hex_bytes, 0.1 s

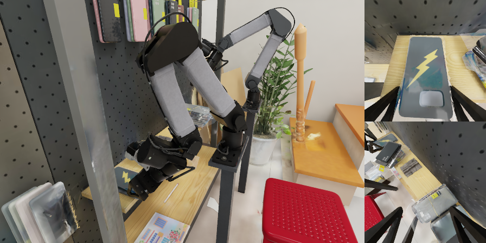R 70 221 999, -58 77 -27, -42 1 91, 91. L -142 425 509, -68 66 32, 42 0 91, 92. Camera 448, -1 39 92, 100 1 0

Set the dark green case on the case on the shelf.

80080080080080080000185D8137897F37F77FA001
